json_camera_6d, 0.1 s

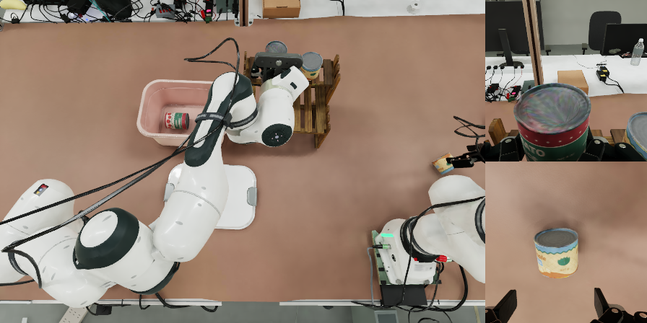R 747 -25 1010, -15 0 99, -88 45 -13, 90. L 100 -319 898, 6 -74 67, 100 6 -3, 62. Camera 1063, -1 -33 -94
{"right": {"position": [0.747, -0.025, 1.010], "rotation": [0.447, 0.892, 0.066, -0.882, 0.452, -0.135], "gripper": 0.090}, "left": {"position": [0.100, -0.319, 0.898], "rotation": [0.020, -0.668, -0.744, 0.998, 0.061, -0.029], "gripper": 0.062}}

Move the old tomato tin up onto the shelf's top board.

{"right": {"position": [0.757, -0.009, 1.053], "rotation": [0.461, 0.887, 0.002, -0.877, 0.457, -0.147], "gripper": 0.090}, "left": {"position": [0.102, -0.320, 0.919], "rotation": [0.018, -0.660, -0.751, 0.998, 0.059, -0.028], "gripper": 0.022}}
